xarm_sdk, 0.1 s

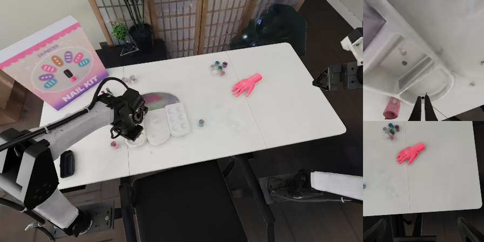R 269 -445 326, 49 0 -87, -2 -100 -1, 92. L 290 207 52, -1 1 -100, -60 -80 0, 3. Camera 14 39 724, 43 -6 -90, -14 -99 0
right.set_servo_cartesian([269.1, -444.9, 326.1, -179.2, -29.3, -1.6])
right.set_gripper_position(850)
left.set_servo_cartesian([290.5, 207.4, 51.9, -179.9, 0.9, -36.9])
left.set_gripper_position(31)

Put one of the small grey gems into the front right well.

left.set_servo_cartesian([298.0, 151.3, 67.5, -179.8, -2.2, -37.5])
left.set_gripper_position(2)
